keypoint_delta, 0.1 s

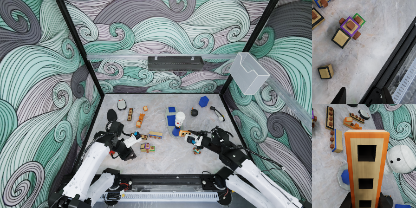R 199 676 355, -63 43 65, 26 -67 70, 30. L -133 732 262, 44 90 5, 59 -24 -77, 47. Camera 869, 0 75 66, 100 0 0

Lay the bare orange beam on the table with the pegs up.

R482501504480439515461474467 L495498502544462502534492492
